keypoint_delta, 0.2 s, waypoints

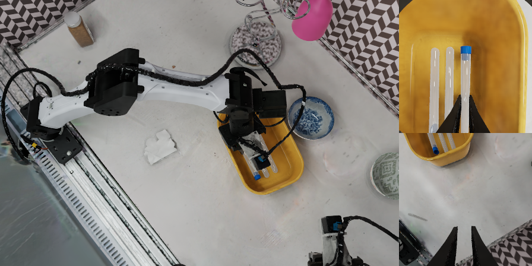R 255 765 -78, -4 95 31, 100 1 8, 25. L 117 876 179, 15 91 -38, -92 -1 -40, 13. Camera 900, 0 97 25, 100 0 0

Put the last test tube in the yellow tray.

R500500500504500500496500500 L500500500489500495511500505
